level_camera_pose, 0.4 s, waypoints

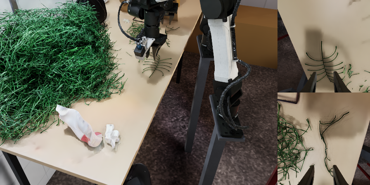R 133 561 1192, 7 97 24, 98 -2 -22, 32. L 49 561 886, 1 100 0, -88 1 47, 29. Camera 646, 0 65 76, 100 0 0
R533640548507597524598498478032 L512640472501600500412501547029

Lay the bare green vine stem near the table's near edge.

R536632547509597524598497478032 L514632470502600499412502547030
